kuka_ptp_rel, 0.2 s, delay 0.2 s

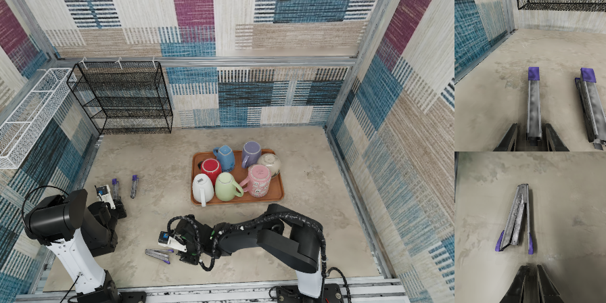R joints 66 107 53 3 -9 -12, 153 110 20, 10 63 -77, 99 -15 0, 14. L joints 13 113 16 73 0 0, 363 391 12, 89 21 -41, 23 -97 0, 33. Camera -123 -58 883, 64 -1 -77, -3 -100 -2

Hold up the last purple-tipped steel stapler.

R: PTP_REL {A1 -0.25, A2 0.02, A3 -0.14, A4 0.21, A5 -0.44, A6 -0.18}
R: GRIP(6.0)
L: PTP_REL {A1 0.13, A2 -4.70, A3 -3.70, A4 -0.77, A5 0.53, A6 0.40}
L: GRIP(35.0)
